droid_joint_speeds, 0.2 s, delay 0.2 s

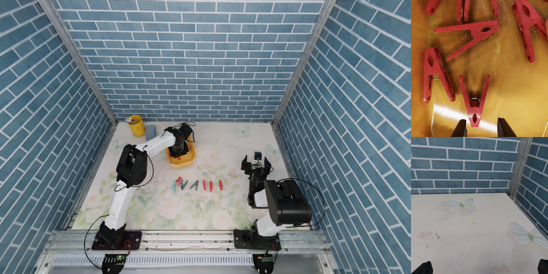R joints 1 89 10 71 13 -4, 359 -341 128, 97 -22 -13, -20 -97 11, 92. L joints -31 135 113 -59 -10 -53, 437 77 41, 22 6 -97, 38 -92 3, 29. Camera -127 -67 879, 64 -1 -77, 0 -100 1

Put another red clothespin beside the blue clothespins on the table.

[0.00, 0.00, 0.00, 0.00, 0.00, 0.00, 0.00, 0.01, 0.00, 0.01, 0.00, 0.00, 0.01, 0.68]
